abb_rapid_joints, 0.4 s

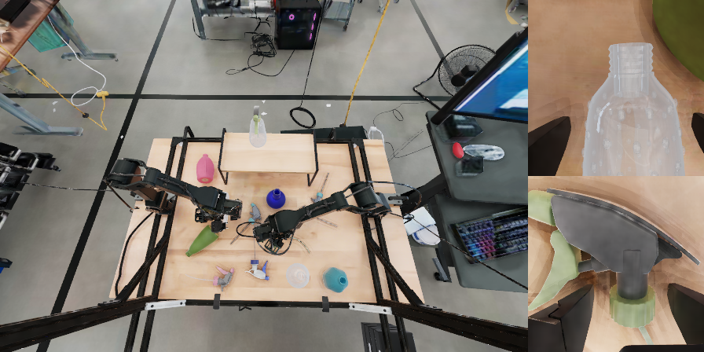R joints 16 128 93 -56 -2 51, -112 -66 14, -2 -5 -100, 81 -58 1, 49. L joints -7 97 51 -45 3 77, -46 201 27, -5 2 -100, -10 99 2, 80. Camera -253 8 928, 42 1 -91, 1 -100 0
T_ROB_R: MoveAbsJ [16.1,128.4,93.0,-55.8,-2.4,51.1], vmax, fine, tool0;
T_ROB_R: g_MoveTo 49.1;
T_ROB_L: MoveAbsJ [-6.7,96.7,51.0,-44.8,3.0,77.0], vmax, fine, tool0;
T_ROB_L: g_MoveTo 79.8;

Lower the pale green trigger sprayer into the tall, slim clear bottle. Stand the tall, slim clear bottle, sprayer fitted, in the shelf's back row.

T_ROB_R: MoveAbsJ [16.1,128.4,92.6,-55.4,-2.4,51.1], vmax, fine, tool0;
T_ROB_R: g_MoveTo 0.0;
T_ROB_L: MoveAbsJ [-6.8,96.7,50.4,-43.9,3.0,76.6], vmax, fine, tool0;
T_ROB_L: g_MoveTo 14.3;
